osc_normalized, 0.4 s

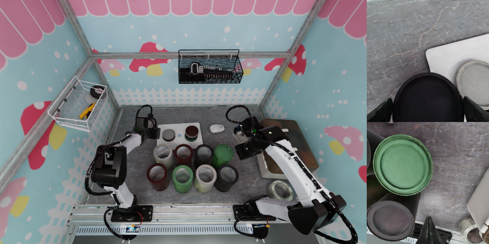R 219 -234 206, 20 6 -98, 31 -95 0, 0. L 453 247 79, 67 -14 -73, -19 -98 1, 87. Camera -115 47 878, 63 0 -78, -1 -100 0

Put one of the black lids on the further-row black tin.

[0.002, 0.000, 0.004, 0.001, -0.002, 0.001, 1.00, -0.143, -0.207, 0.261, 0.025, 0.039, -0.140, -0.68]
